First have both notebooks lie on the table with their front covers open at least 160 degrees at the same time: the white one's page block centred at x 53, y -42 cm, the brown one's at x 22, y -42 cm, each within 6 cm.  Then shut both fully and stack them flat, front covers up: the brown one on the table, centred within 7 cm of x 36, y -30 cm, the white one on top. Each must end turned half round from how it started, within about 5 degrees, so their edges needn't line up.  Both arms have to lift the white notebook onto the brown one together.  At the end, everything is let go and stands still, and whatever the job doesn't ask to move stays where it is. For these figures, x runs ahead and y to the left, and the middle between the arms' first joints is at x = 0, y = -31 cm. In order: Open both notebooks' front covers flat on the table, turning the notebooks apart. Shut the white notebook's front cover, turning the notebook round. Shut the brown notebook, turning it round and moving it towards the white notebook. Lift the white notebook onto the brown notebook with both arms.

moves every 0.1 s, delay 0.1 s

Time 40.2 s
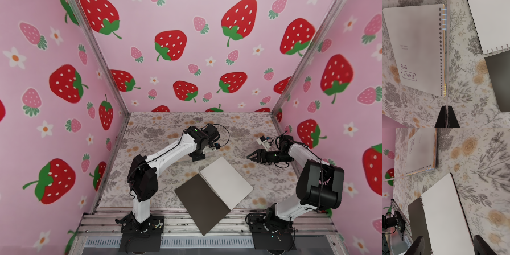C551 R576698350425561525565574515056 L499686349492596527527528408002

L474489479492472498498
L469489480492472497498
L464487481492471497498
L459485479492472496498
L458485477492473496498
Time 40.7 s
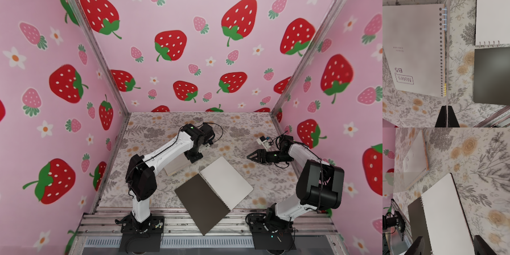C551 R576698350425561525565574515056 L490686345491599513557515419002

L456486476492473495498
L456488477492474494498
R493503513500500504500 L457490479492475494498
R486505526499500507500 L458490481493476493498
R486505527499500507500 L470491484494482495498
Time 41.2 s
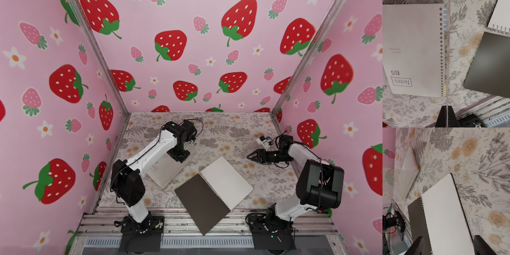C551 R574699352424561524565575516056 L476685341497600502578504438002

R483505532498501510500 L472492487494483494498
R482503535498502511500 L473492490494484492498
R484502531499502511500 L476493490495486494498
R482503533498502512500 L475493493495486493498
R481502535498503513500 L476493497494486491498
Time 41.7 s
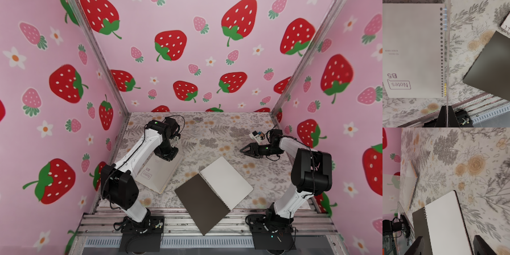C551 R568702364419554521557581513056 L465684342508600496590491457002

R484501531498502511500 L481493496495488491498
R482502533498502512500 L483494502495488490498
R481502535498502513500 L488496506494490487498
R484502530498501511500 L493496505495492488498
R482503532498501512500 L495497514495491486498
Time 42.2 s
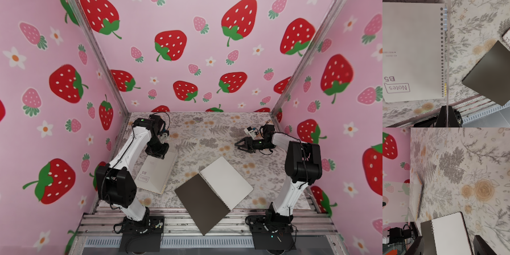C551 R562704376414547521550586511056 L457685346521598494594478474002

R481503534498501513500 L497496521496491484498
R484502529498501511500 L499495519497493486498
R482504530498501512500 L503496525497494484498
R482503532497501512500 L508496530498494483498
R484502530498501511500 L510495529499495483498
